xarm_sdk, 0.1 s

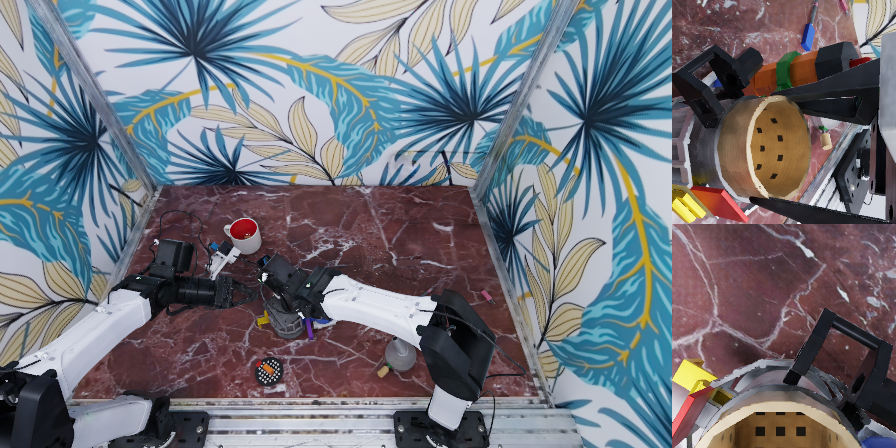R 247 44 130, 36 33 -87, 68 -74 1, 65. L 241 116 173, 14 -86 -49, -29 -51 81, 23. Camera -109 -65 883, 62 -1 -78, 0 -100 1
right.set_servo_cartesian([246.6, 43.5, 130.0, 179.6, -29.2, 42.8])
right.set_gripper_position(586)
left.set_servo_cartesian([241.4, 116.0, 172.9, 120.9, -19.1, -1.6])
left.set_gripper_position(208)

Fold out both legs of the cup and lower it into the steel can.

right.set_servo_cartesian([246.7, 43.8, 130.1, 179.5, -29.1, 42.8])
right.set_gripper_position(701)
left.set_servo_cartesian([241.4, 116.0, 172.9, 120.9, -19.1, -1.7])
left.set_gripper_position(214)
